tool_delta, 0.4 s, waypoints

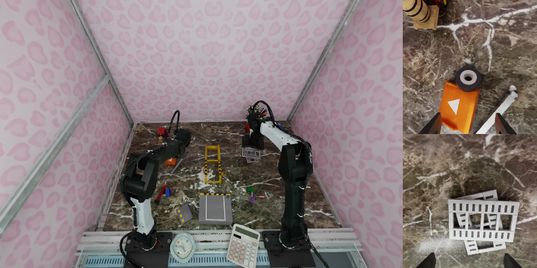R 275 799 575, 1 99 14, 99 2 -16, 73. L -166 809 546, -26 86 44, 96 21 17, 56. Camera 876, -1 76 65, 100 2 0

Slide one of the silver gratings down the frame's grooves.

R505494516499495502499 L518494517507507495499
